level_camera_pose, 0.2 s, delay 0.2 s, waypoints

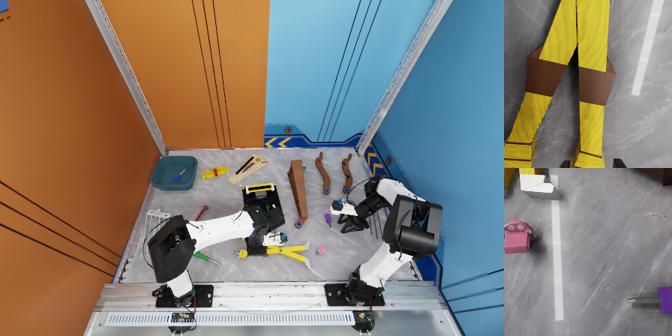R 357 806 362, -52 83 -19, 7 26 96, 44. L 1 811 277, -1 100 0, 10 0 -100, 26. Camera 876, -1 76 64, 100 1 0
R589701340448583481507526596044 L500703319499600500510500400026

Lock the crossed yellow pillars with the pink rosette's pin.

R584697330436569467497541591043 L500703319500600499509499400026
